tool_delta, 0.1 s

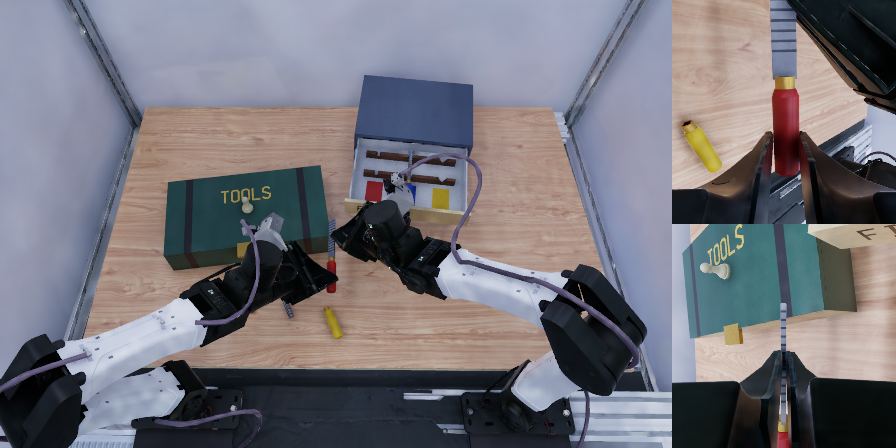R -4 824 478, -48 50 72, 72 70 -1, 4. L -29 832 388, 61 51 61, 64 -77 0, 19. Camera 974, -1 85 52, 100 1 0

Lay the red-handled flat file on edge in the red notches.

R497502503499500499496 L500503500499500500481
